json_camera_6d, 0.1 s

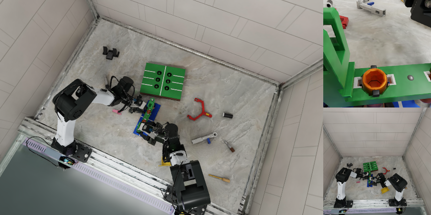R -99 99 929, -88 -31 37, -40 89 -22, 46. L -72 26 1019, 84 52 16, -48 85 -22, 19. Camera 1012, 0 -26 -97
{"right": {"position": [-0.099, 0.099, 0.929], "rotation": [0.260, 0.345, 0.902, -0.405, 0.887, -0.223], "gripper": 0.046}, "left": {"position": [-0.072, 0.026, 1.019], "rotation": [0.252, -0.102, -0.962, -0.481, 0.849, -0.216], "gripper": 0.019}}

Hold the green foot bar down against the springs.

{"right": {"position": [-0.100, 0.099, 0.929], "rotation": [0.260, 0.347, 0.901, -0.404, 0.887, -0.225], "gripper": 0.001}, "left": {"position": [-0.071, 0.026, 1.017], "rotation": [0.244, -0.114, -0.963, -0.497, 0.838, -0.225], "gripper": 0.034}}
